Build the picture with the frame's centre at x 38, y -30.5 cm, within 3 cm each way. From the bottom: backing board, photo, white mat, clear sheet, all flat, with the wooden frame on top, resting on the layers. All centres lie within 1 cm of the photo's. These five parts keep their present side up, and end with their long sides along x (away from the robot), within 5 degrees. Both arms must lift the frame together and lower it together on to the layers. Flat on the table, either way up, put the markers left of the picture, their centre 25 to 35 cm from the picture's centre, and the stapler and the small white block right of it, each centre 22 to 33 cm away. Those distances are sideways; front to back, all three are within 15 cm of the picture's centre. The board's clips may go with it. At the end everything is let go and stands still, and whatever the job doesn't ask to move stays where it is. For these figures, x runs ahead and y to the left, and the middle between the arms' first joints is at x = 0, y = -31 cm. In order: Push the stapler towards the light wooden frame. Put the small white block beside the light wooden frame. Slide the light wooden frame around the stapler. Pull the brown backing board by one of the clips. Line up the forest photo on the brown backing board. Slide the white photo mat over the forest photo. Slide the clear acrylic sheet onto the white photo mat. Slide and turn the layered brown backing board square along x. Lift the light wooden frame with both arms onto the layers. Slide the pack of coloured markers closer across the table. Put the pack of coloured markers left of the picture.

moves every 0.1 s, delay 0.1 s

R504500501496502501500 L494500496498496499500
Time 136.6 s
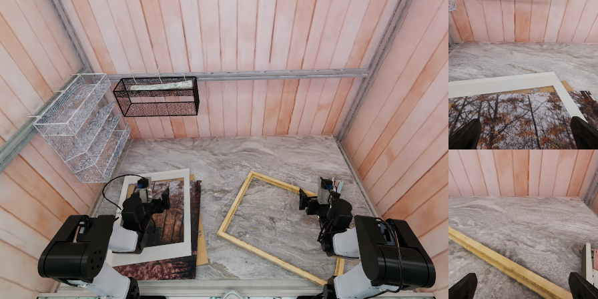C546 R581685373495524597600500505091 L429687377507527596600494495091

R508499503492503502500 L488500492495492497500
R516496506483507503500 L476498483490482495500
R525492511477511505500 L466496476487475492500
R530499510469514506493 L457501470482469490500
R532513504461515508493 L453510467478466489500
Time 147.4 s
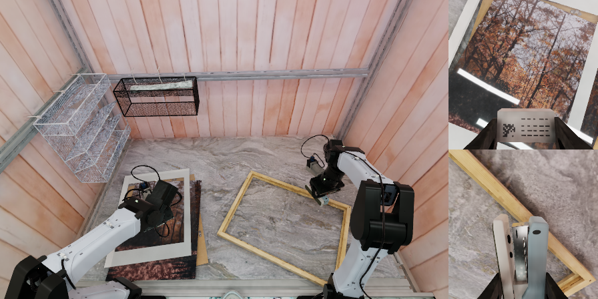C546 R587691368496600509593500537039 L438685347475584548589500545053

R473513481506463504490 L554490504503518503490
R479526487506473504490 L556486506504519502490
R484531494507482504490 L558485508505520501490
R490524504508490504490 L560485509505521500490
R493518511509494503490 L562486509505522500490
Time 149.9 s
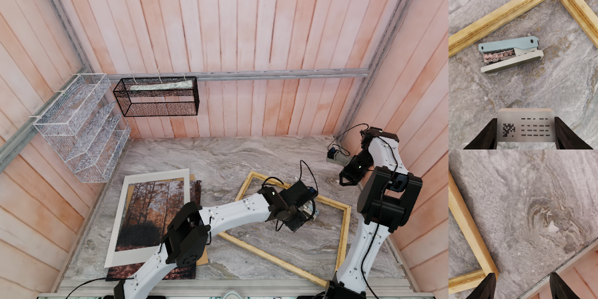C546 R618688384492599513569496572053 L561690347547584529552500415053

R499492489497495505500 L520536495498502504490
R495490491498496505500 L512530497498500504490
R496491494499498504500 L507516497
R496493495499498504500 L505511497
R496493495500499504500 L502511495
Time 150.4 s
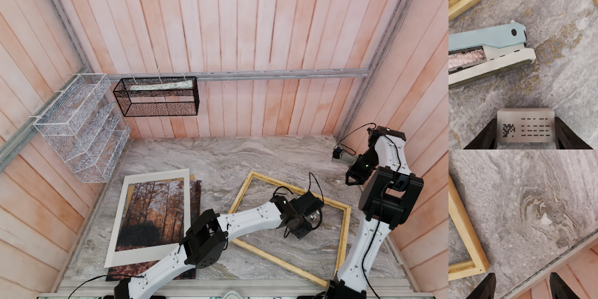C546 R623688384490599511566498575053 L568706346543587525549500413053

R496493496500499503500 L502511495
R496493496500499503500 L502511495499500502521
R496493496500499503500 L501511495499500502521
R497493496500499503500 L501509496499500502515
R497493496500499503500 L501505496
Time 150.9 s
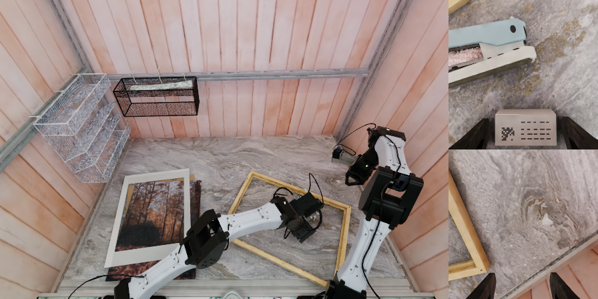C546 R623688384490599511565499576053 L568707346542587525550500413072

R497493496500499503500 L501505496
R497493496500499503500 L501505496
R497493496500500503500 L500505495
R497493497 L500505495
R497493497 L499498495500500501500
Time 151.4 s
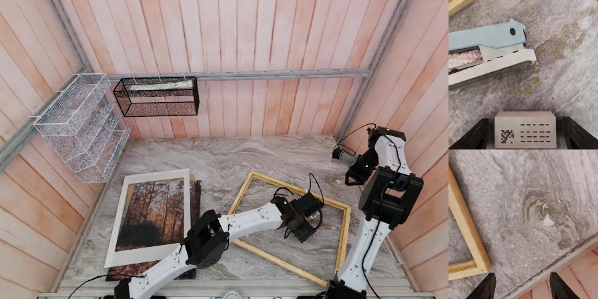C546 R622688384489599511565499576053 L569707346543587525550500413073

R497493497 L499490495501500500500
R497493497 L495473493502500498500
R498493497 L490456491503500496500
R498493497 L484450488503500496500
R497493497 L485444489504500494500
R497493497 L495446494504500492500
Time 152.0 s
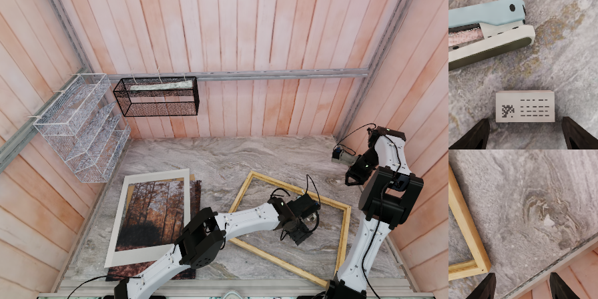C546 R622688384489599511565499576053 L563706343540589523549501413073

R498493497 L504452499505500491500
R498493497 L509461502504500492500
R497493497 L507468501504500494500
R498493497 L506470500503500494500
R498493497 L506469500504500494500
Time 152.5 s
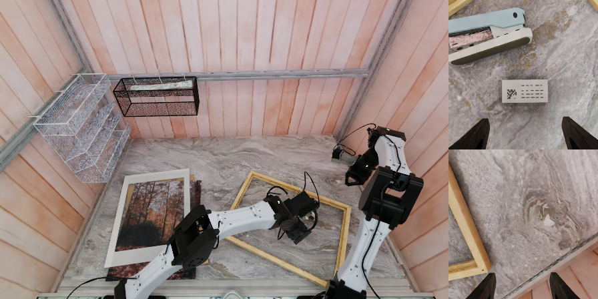C546 R622688383489599511565499576053 L562700342542587524549500413073

R497493497 L506469500504500494500
R497493497 L506469501504500494500
R498493497 L506470500503500494500
R498493497 L506470500503500494500
R498493497 L506470500503500494500
R498493497 L505470501504500494500
R497493497 L505469501504500494500
R498494498 L505471501503500495500
R499494499 L505473500503500495500
R500494499 L505474500503500495500
R500494499 L505474500503500495500
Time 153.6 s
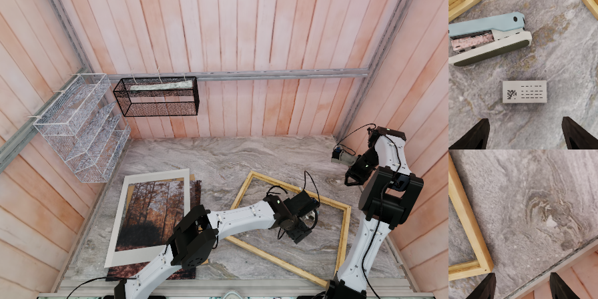C546 R622687383487599510565501576053 L562699342543587524549500413073

R500495499 L505474500503500495500
R500495499 L505474500503500495500
R501495499 L505474500503500495500
R501495499 L504476501502500496500
R501496499 L503483501502500497500
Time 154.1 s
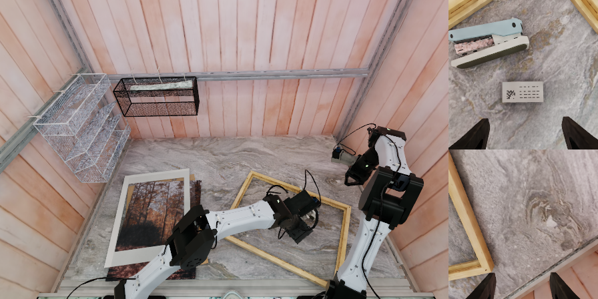C546 R621687383487599510565501576053 L562697342544586525549500413073

R501496499 L502492502
R501496499 L502497502
R501496499 L501497502
R501496499 L501497502
R500497499 L490497503501496499500
R499498499 L479497503501494499500
R485504501501498500500 L455496505502487499494
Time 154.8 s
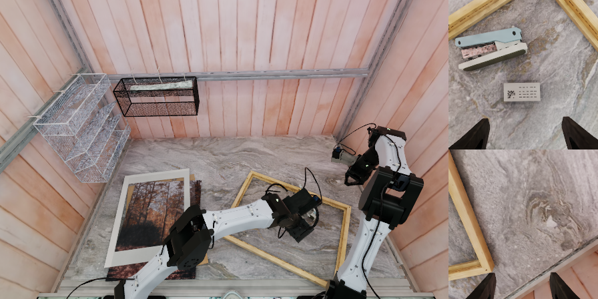C546 R621687383487599510565501576053 L561694341546585526549500413073

R470511503501496500500 L439493510503482497494
R446511507501493501500 L429492513504478496491
R426504515504491500500 L426491520505475494494
R415494520506491500500 L427492522506474494492
R413489519507492500500 L425496520505473495495
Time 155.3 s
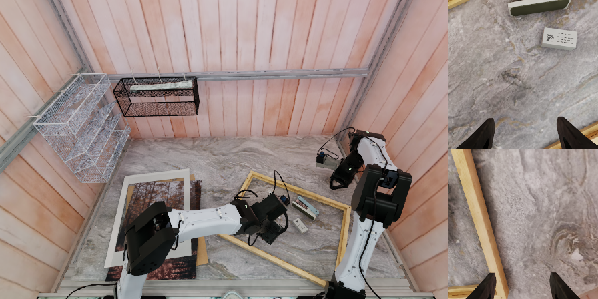C546 R604693384484599505557505582053 L534692340540585535565501424061

R416489518506494501500 L425499517505474496492
R417493515505495501500 L424501516505474497494
R426505513504497501500 L431513515504477498494
R435515513504498501500 L440523514503481499500
R458520511503501501500 L460528512502487500500
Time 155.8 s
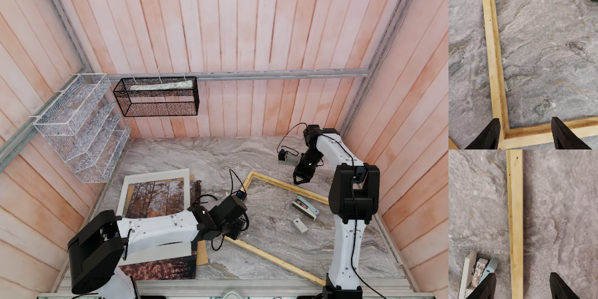C546 R569691390482598506543502590053 L504690344532581550584500446051

R476525508501503501500 L476526509501492500500
R491523505499504500500 L491515508502495500500
R498518504500504500500 L496508508502497499500
R499512503 L497506507501497500500
R499510502 L495507506500497502500
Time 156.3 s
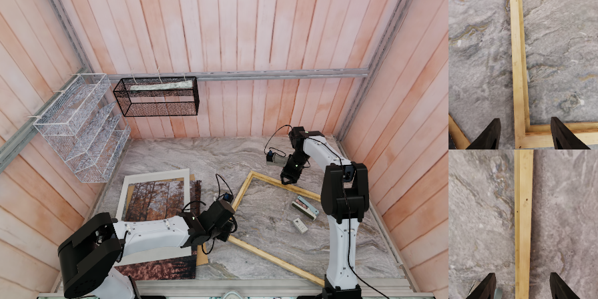C546 R561695392481598508543501590053 L497696345530580553588499452050

R499508502 L494508505500497502500
R499507502 L493508504500497503500
R499507501 L493508504500497503500
R498507501 L493509504499497503500
R499507501 L493509504499497503500
R499507501 L493509504499497503500
R499507501 L493509504499497503500
R498507501 L493509504499497503500
R498507501 L494509503499498503500
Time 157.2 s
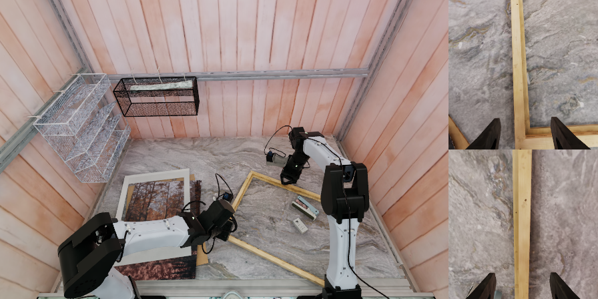C546 R561696392481598509544500590053 L497696346530579553588499453050

R500507501 L495509502499498503500
R500506500 L497508500
R500506500 L497508500
R499506500 L498508500
R500506500 L498508499
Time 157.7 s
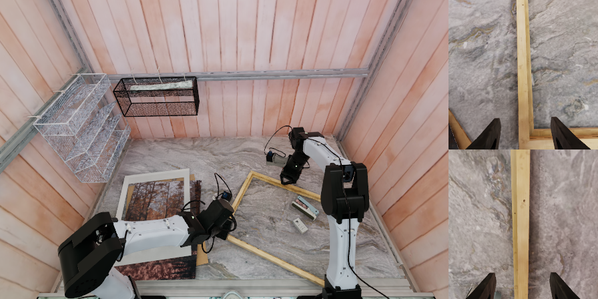C546 R561696392481598509544500590053 L496696347528579554589499454050

R500506500 L498508499
R500506500 L498507499
R499506500 L498508499
R500506500 L498507499
R500505500 L498508499
R500504500 L498508499
R500503500 L498508499
R501503500 L498507499
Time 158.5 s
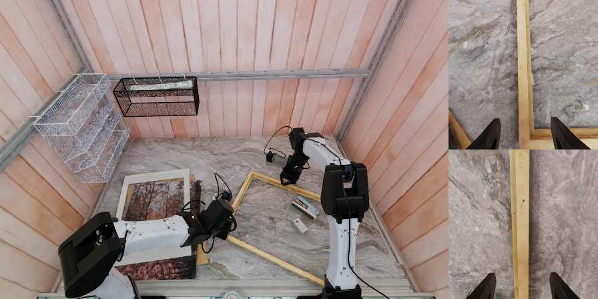C546 R561697392481598509545500589053 L496696347528579554589499455050

R501503500 L498507499
R501503500 L498507499
R500503500 L499505499
R501503500 L499505499
R501507500 L499510499
R501512500 L499514499
R500516500 L499519499
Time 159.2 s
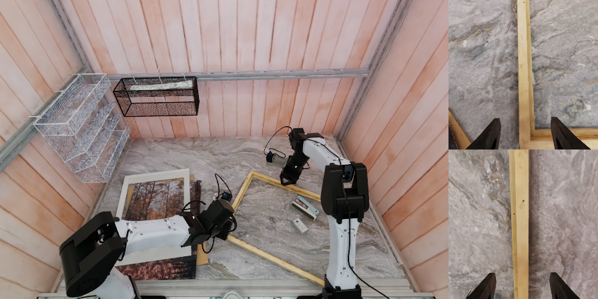C546 R561697392481598509545500589053 L496697347528579554589500455050

R500517501 L499520499
R500517501 L499518500
R501515502 L500514501
R500512502 L501512501
R500511503 L501511501
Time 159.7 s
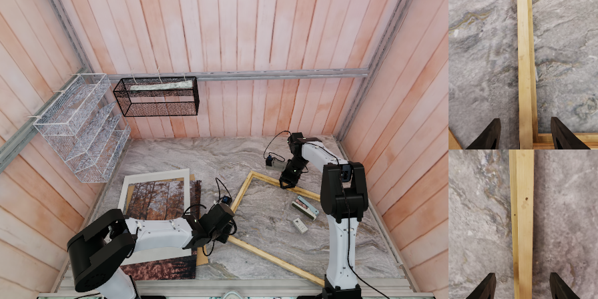C546 R561703392481598508545501589053 L495703346527580553589501455050

R500512502 L500513500
R501512501 L500513500
R501510501 L499510500
R501506501 L500507500
R500504501 L500505500
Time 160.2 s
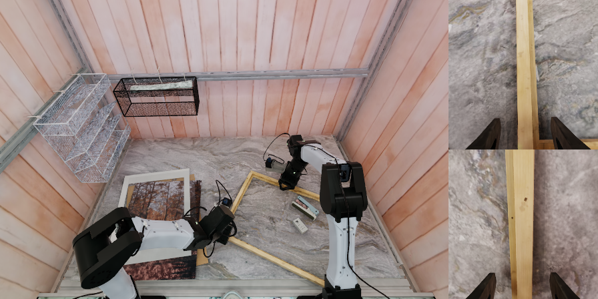C546 R561706392481598509545501589053 L495706347527580554589500455050

R500503501 L499505500
R500503500 L499505499
R501503500 L498505499
R501503500 L498506499
R501503500 L498506499
R501503500499500499460 L498506499500501501460
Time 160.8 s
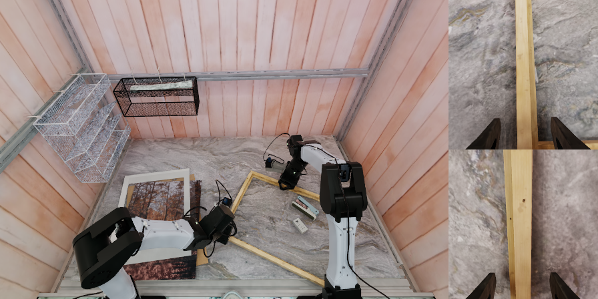C546 R561706392481598509545500589053 L496705347527580554589500455050

R500503500499500499460 L498506499500501501460
R501503500499500499467 L498506499499501501469
R501503500499500499486 L499505499499501501487
R501503499499500499487 L499505499499501501487
R501503499499500499487 L499505499499501501487
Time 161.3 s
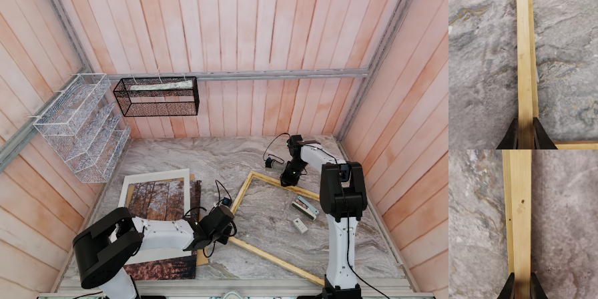C546 R561706393481598509545500589013 L496705347527579554589500455013

R501503499499500499487 L499505499
R501503499 L499505499
R501503499 L499505499
R501503499 L499505499
R501503499 L499505499
R501503499 L499504499
R501503499 L499504499
R501503499 L499505499
R501502499 L499505499
R503502502499501499490 L499504503
R505503504499502499490 L500504508499502501490
R510502508499505499490 L501504518499505501490
R514502512499507500490 L502504527499508501490
R500500500500500500490 L500500500500500500490
R500500500 L500500500
R497500495 L497501491499497500490
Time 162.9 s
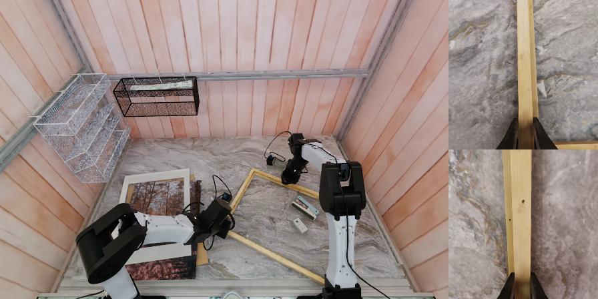C546 R562706395482598511548499588014 L496705352530579554588500452013

R499500497 L497500494
R499500497 L496500493
R501501497499500500490 L497501497498499501490
R503502498498501500490 L497503500
R506503499498503500490 L497504503497501502490
R507503500497503500490 L498505506497503502490
R515503503497507500490 L502505520497507502490
R525503506498511500490 L506505532497511502490
R500500500500500500490 L500500500500500500490
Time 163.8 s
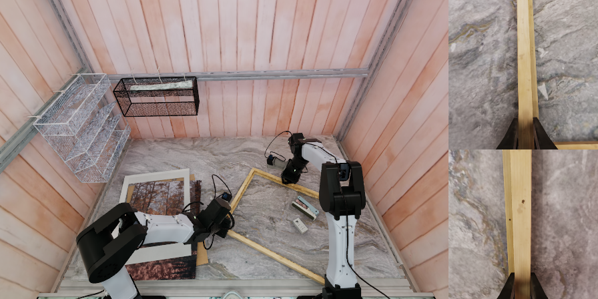C546 R563706396482598511549499587014 L496705353531578554587500451013

R500500500500500500490 L500500500
R493500497500497500490 L493501488500495500490
R496501497 L494501493498497501490
R497500497 L495501494498497501490
R500501498499500500490 L496502498498499501490
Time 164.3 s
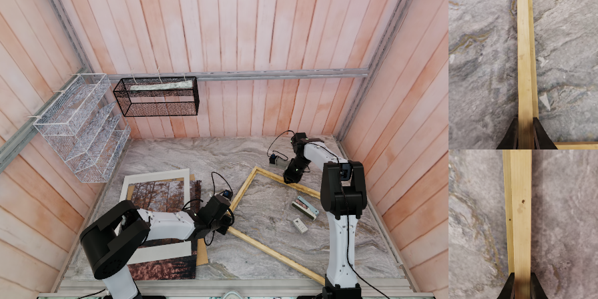C546 R565706397482598512551499586013 L497705356533577554586500449013

R504501499498502500490 L497503502497500502490
R507502499498503500490 L498504506496502502490
R509502500498505499490 L499505510496504503490
R510503500498505499490 L500506512495505503490
R500500500500500500490 L500500500500500500490
R500500500 L500500500
L498499493
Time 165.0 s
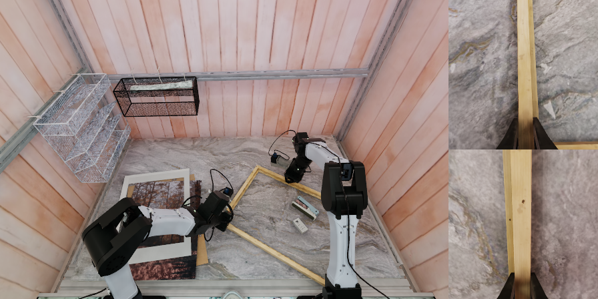C546 R566706397483598512554499584013 L497705359534578553584500446013

L499499492
R503501499499501500490 L499501496499500501490
R507502499498502500490 L499502501498501502490
R509502499497503499490 L500504504497503503490
R510503499497505499490 L503505506496504503490
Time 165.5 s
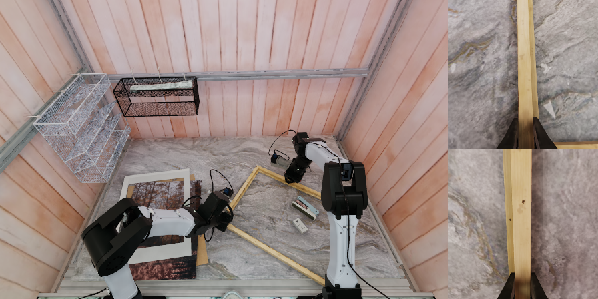C546 R567706397483598512554499584013 L497705359534577553584500446013

R522503502497510499490 L508505520496509503490
R531503503498514499490 L512505531496514503490
R536503503497517500490 L516504540496517503490
R537503501497518500490 L517505540496518503490
R537503497497518500490 L519505538496519504490
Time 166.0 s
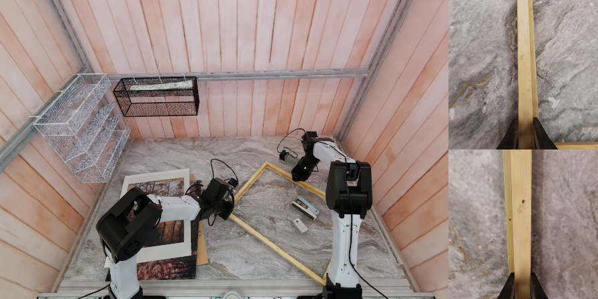C546 R575706399484598515563499577014 L501705369540577549577500437013

R500500500500500500490 L500500500500500500490
R500500500500500500490 L500500500500500500490
R490501498499496500490 L491501484500494499490
R497500498 L495499494498497501490
R499500498 L498499495498498501490
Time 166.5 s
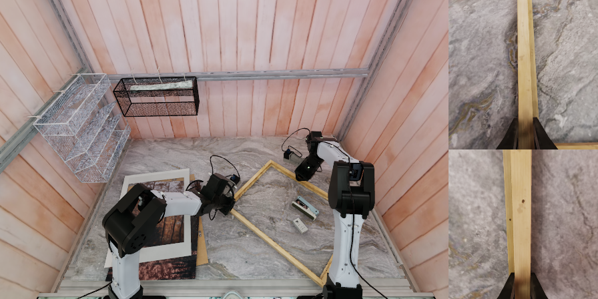C546 R579706400484597516568499573013 L503705374545575548573500432013

R500500498 L498500495498498501490
R505501497499502499490 L501500499497500502490
R509501496498504499490 L503501504496503502490
R513502495498506499490 L507502509496505503490
R515502494498507499490 L509503513495507504490
R515502493497508499490 L509503512495507504490
R514503491496508499490 L509504510494508504490
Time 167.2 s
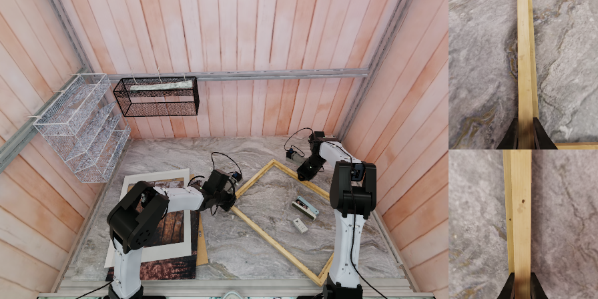C546 R582706400485597517571499570014 L505705378546577545570500429013

R514503490496508499490 L508505509494508504490
R515504489496509498490 L508506509494508505490
R524504486496512499490 L516506517495512504490
R533503483496516499490 L523506524495515504490
R539504480495519499490 L530506529496518503490
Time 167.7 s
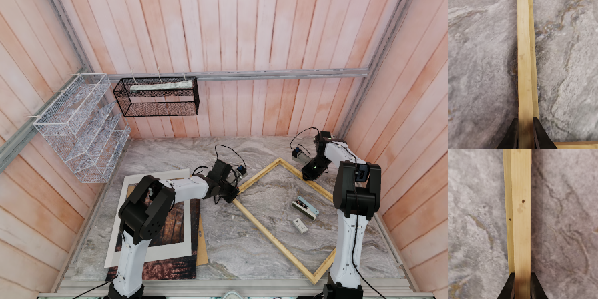C546 R588706400487597519578498562014 L510705386548579538562500422013

R539503478495520499490 L532506528496519503490
R534504476494519499490 L530507524496519502490
R500500500500500500490 L500500500500500500490
R500500500500500500490 L500500500500500500490
R494500500499496500490 L491500487499496500490
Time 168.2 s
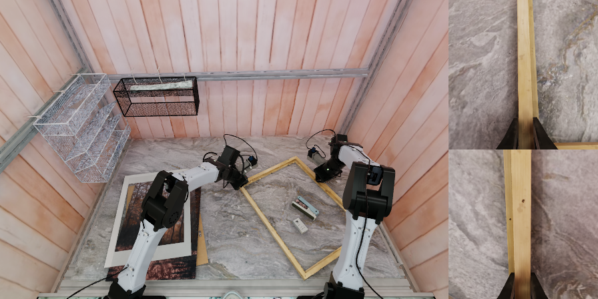C546 R599706398489597522588499548014 L519705397556577531548500412013

L496501495498498502490
L497501496498498502490
L497501496498498502490
L497501496498498502532
L497501496498498502532
L497500495498498502524
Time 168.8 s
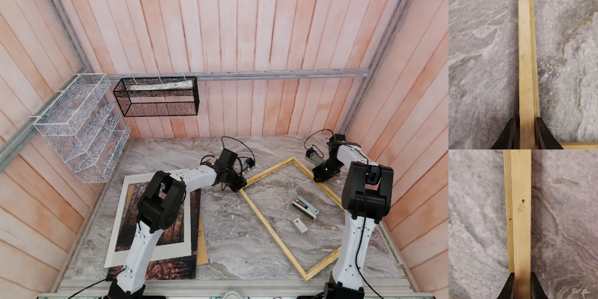C546 R598706398489597521587499550014 L518706396555577533550501413032

L499500494
L500499494
L500499494
L499499494
L499498494
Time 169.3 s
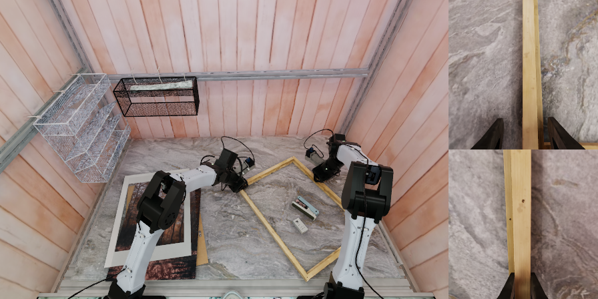C546 R598706398488597521587499550014 L518706396554577533552501414044

R500499499499500499490 L499488494
R501499499 L500478494
R506498498497502498490 L498464491498499502500
R510497497495504498490 L497450487497497502500
R520497494495509498490 L491448477495491502500
R526497491496512498490 L489450468494486502500
R525498489496512499490 L494458473496489500500
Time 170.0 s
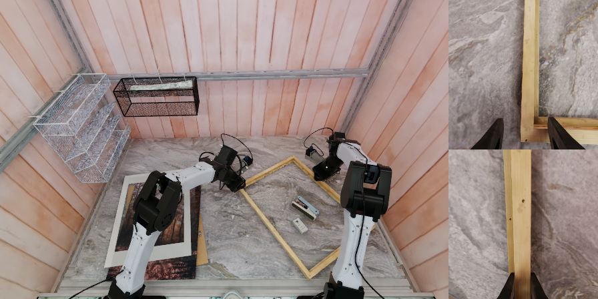C546 R599705399489597520586499551014 L514702393549582531555498417044

R530498489497515499490 L492472467494487501495
R531498489497517499490 L489483464492484502495
R526498490497516499490 L487488466492485502500
R528498489498517499490 L488482465493484501500
R530498489498518499490 L488477465494482501500
